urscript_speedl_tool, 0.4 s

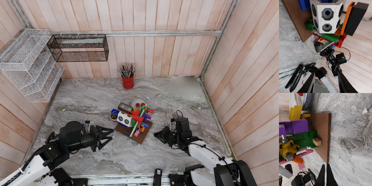R 91 798 347, -71 59 39, 52 81 -27, 1. L -142 667 292, 79 43 43, 22 -87 45, 39. Camera 858, 0 77 63, 100 1 0

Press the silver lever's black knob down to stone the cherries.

speedl(in_tool([0.000, 0.000, 0.000, 0.00, 0.00, 0.00]), a=5) # right
rq_move(216) # right
speedl(in_tool([-0.001, 0.004, -0.002, -0.01, -0.01, 0.00]), a=5) # left
rq_move(161) # left
